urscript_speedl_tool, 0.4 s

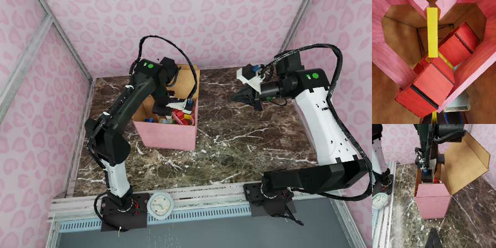R 148 527 421, -88 46 14, 16 0 99, 0. L -87 659 453, 14 99 2, -21 5 -98, 3. Camera 869, -2 85 52, 100 3 0

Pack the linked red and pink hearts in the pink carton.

speedl(in_tool([0.000, 0.000, 0.000, 0.00, 0.00, 0.00]), a=5) # right
rq_move(255) # right
speedl(in_tool([0.000, 0.000, -0.001, 0.00, -0.01, -0.01]), a=5) # left
rq_move(255) # left
